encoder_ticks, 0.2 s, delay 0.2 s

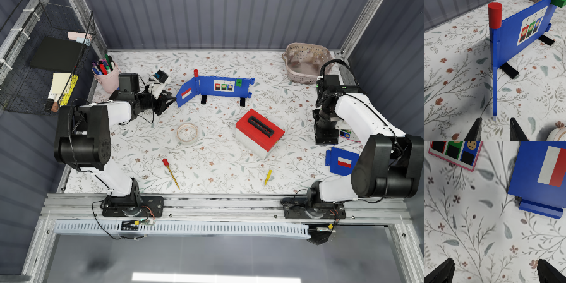R joints -1 79 55 -60 14 92, 241 -349 91, 10 -24 -97, -99 5 -12, 79. L joints 0 93 45 7 40 28, 395 197 99, 58 -63 -51, -74 -68 0, 25. Camera -196 23 840, 47 2 -88, 1 -100 -1
2042,2942,2674,1360,2212,3098,79,2048,3106,2560,2127,2500,2371,25

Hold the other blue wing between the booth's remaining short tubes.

1977,2933,2606,1320,2246,3183,80,2048,3106,2560,2127,2500,2371,26
